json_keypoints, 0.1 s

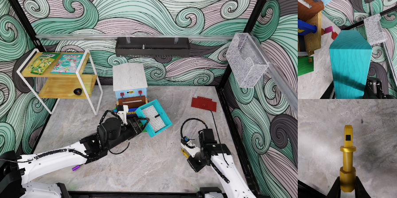R 173 -271 69, 20 16 -97, 59 -81 -1, 21. L 279 -44 255, 64 -73 -24, -16 -44 89, 39. Camera -124 -68 885, 65 1 -76, 1 -100 0
{"right": {"points": [149.1, -290.9, 185.4, 160.6, -254.6, 69.7, 185.1, -287.9, 69.1]}, "left": {"points": [201.9, 43.7, 283.8, 274.2, -56.5, 281.1, 283.8, -30.9, 228.9]}}

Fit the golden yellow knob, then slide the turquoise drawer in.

{"right": {"points": [150.6, -289.7, 189.4, 160.6, -250.8, 75.9, 176.1, -264.1, 74.6]}, "left": {"points": [194.2, 56.0, 263.5, 242.2, -50.3, 233.5, 246.1, -41.8, 215.9]}}
